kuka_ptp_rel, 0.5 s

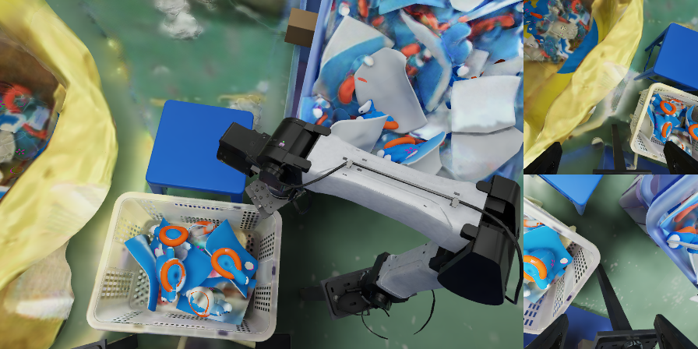R joints 45 95 77 -77 15 27, 227 -169 708, 13 -23 -96, 29 -92 26, 80. L joints 14 77 97 -84 6 10, 274 380 877, 44 0 -90, 3 -100 1, 95. Camera 53 -8 1300, 34 -19 -92, -24 -96 11

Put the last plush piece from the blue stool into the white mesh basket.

R: PTP_REL {A1 -20.96, A2 -7.33, A3 7.85, A4 -1.11, A5 -7.21, A6 -8.50}
R: GRIP(80.5)
